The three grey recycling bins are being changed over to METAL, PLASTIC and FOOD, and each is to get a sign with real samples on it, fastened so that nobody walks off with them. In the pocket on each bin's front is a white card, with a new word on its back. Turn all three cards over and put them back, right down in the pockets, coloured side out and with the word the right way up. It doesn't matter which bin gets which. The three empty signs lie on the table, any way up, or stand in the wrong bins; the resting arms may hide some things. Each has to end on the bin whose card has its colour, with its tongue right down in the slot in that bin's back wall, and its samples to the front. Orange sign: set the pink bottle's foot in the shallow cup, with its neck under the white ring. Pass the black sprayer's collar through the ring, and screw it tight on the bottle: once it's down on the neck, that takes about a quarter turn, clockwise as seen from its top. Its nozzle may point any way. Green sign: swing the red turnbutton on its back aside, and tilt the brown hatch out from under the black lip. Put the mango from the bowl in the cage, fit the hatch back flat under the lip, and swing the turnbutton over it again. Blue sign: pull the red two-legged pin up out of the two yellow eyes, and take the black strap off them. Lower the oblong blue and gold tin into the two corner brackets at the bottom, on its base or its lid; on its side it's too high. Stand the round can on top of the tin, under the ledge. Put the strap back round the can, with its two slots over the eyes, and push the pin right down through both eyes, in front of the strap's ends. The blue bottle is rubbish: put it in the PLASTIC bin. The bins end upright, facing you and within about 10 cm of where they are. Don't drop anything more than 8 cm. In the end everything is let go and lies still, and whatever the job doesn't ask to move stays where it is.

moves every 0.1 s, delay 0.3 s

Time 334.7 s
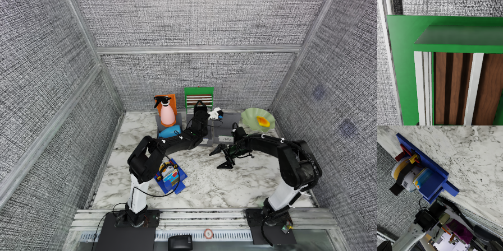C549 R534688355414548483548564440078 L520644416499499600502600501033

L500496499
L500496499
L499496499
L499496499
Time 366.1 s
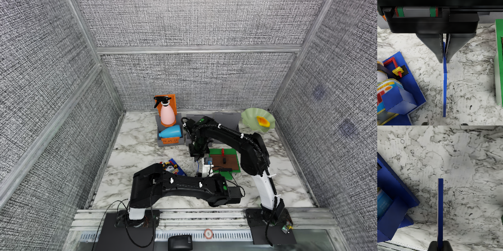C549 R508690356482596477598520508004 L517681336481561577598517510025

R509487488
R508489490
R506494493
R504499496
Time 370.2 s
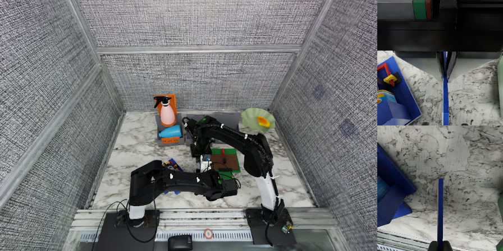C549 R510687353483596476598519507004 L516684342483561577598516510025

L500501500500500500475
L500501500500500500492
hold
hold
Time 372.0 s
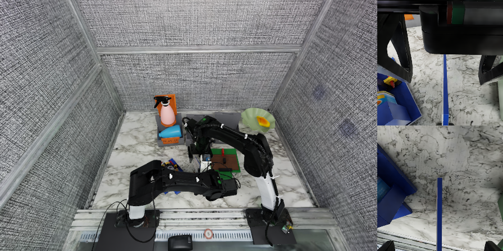C549 R510687353483596476598519506074 L516685342483561577598516509003

L500500500496513517498
L500500500491526535498
L500499500488537550498
L500500500486543557498
L500499500485546561498
L500500500485547563498
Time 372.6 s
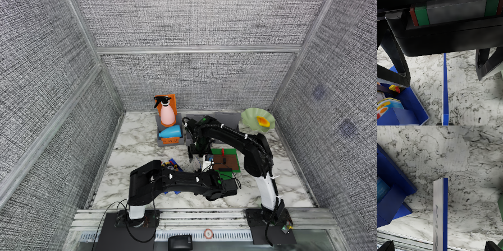C549 R510687353483596476598519506074 L517685342482561577589544485003

L500500500485548563498
L500499500485548563498
L500499500485548564498
L501500500484548564498
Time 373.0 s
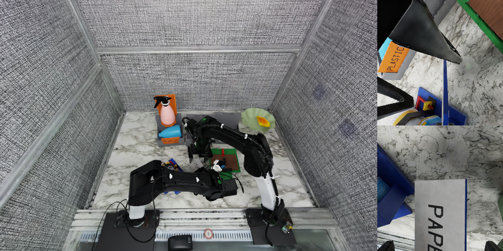C549 R510687353483596476598519506074 L517687340481561577543575450003

L500499500484548563498
L501499500484549563498
L501500500484549563498
L501500500484548563498
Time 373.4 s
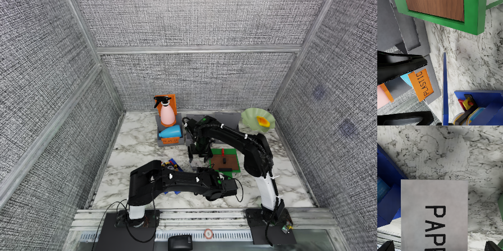C549 R510687353483596476598519506074 L515689339479560577459566437003

L501499500484548562498
L501499500484548562498
L501499500488535545498
L501500500492522527498
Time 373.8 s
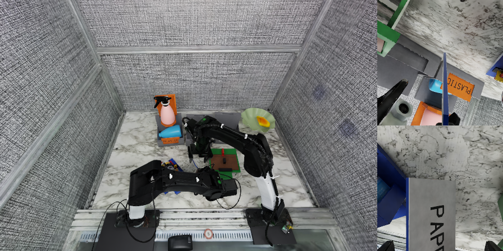C549 R510687353483596476598519506074 L512689338479559578408515464003

L501499500496511513498
L501499500498505506498
R500500500500500500460 L501499500498502502498
R500500500500500500460
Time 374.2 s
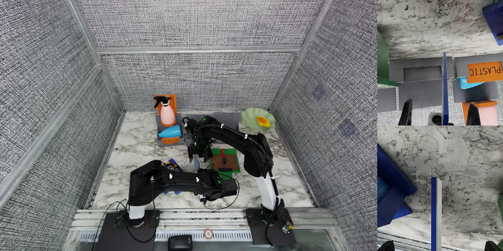C549 R510687353483596476598519506074 L511688338479558579402484486003

R500500500500500500460
R500499500500500500465
R500499500500500500474
R500500500500500500495
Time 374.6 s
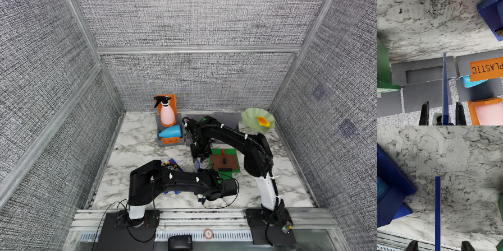C549 R510687353483596476598519506016 L511688338479558579403481488003

hold
hold
hold
hold
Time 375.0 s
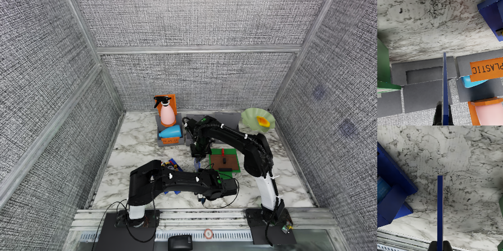C549 R510687353483595475598519506004 L511688338479558578402482488003

hold
hold
hold
hold
L500500500500500500523
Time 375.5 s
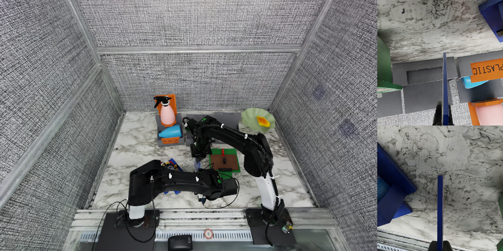C549 R510687352483595475598519506004 L512688338480559578402483488003

L500500500500500500523
L500500500501500500516
hold
L499502500
L499502500
L501496492
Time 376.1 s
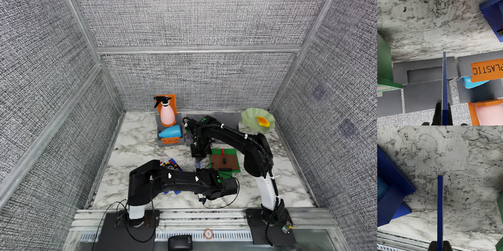C549 R510687353483595475598519506004 L512688338480559578402483488025

L503490483
L505484477
L506482474
L501491482
L496500490499499504500
R501486507504494503497 L495506496499499505500
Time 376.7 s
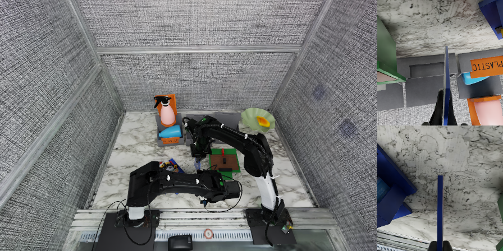C549 R510687353483596476598519506004 L515681332483559579402487488025

R502473514509488506497 L497507497499500505500
R503462520512484509497 L499507498499500504500
R504456522514481510497 L500508497499500503500
R508459522515481511497 L501507498
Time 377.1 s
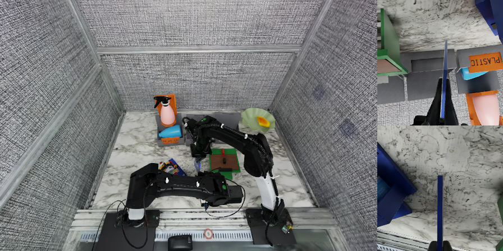C549 R509685353482596477597521511004 L513680331481559579402486487025

R509462521516480511497 L501505498
R508469520516480511497 L501502498
R505471522517479513497
R503475524518479514497
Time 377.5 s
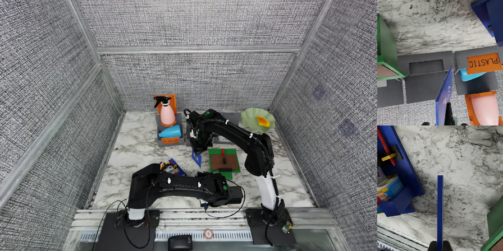C549 R510676360477596485590527533004 L513682331479559578402483487025

R502479524518479514497
R501481523518478515497
R499481523518478516497
R497479523518478517497
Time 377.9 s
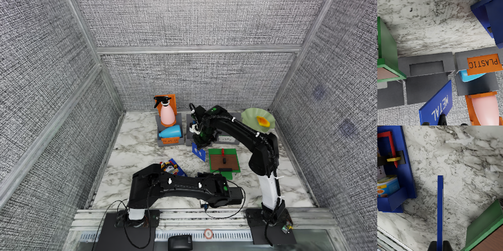C549 R512673365472596492581528551004 L513682330479559578402483487025

R496477524519478517497
R495476524519477518497
R495476523519477518497
R496477522519477518497
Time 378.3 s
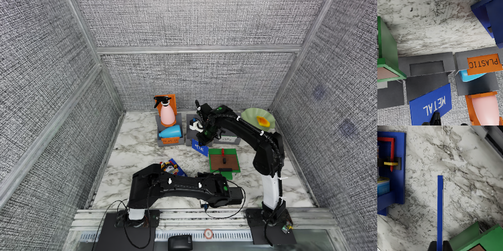C549 R514673371462593498564528572004 L513682330480559578402483487025

R496477521519477518497
R496482521519477518497
R495486521520477518497
R495494520519477517497
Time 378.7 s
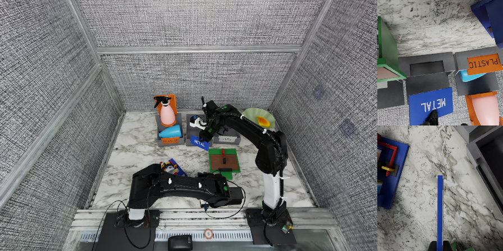C549 R515673376453588501548524584004 L513682330480559578402483487025

R494498518518479516497
R493498516515482515497
R493501514513485514497
R493502512510487512497
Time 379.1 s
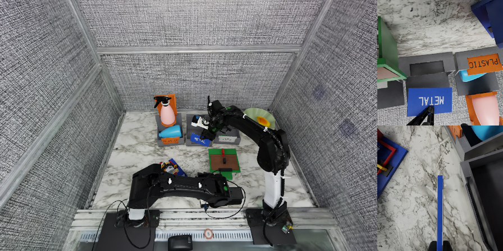C549 R517675381444583503528516595004 L513682330480559578402483487025

R494504510508489510497
R494503509506491509497
R495502507505493509497
R496502507504493508497
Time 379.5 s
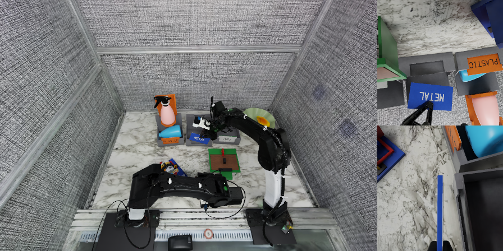C549 R516678384437578503515508599004 L513682330480559578402483487025

R497502507504494508497
R497502506503494507497
R497499505502496507497
R497496503501497506497
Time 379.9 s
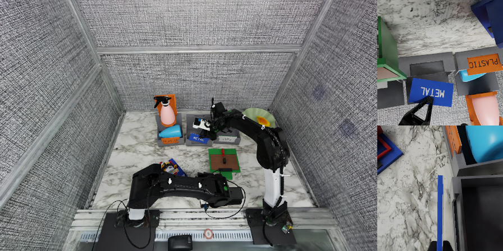C549 R516681386435576503509504600004 L513682330480559578402483487025

R498495502501498506497
R498494501500498506497
R498495501500499505497
R498495501500499505497
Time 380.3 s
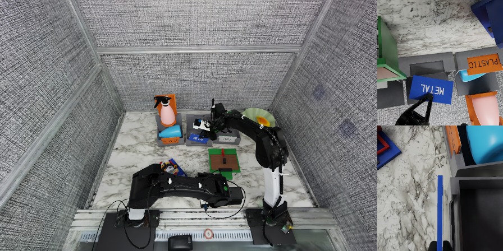C549 R516682386434575502506502600004 L513682330480559578402483487025

R499496501500499504497
R499496501500499503497
R499497500
hold
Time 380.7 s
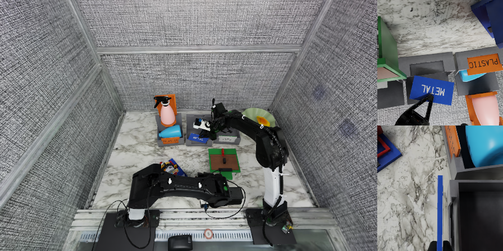C549 R516681387431572502505503600004 L513682330480559578402483487025

hold
hold
hold
R500502502
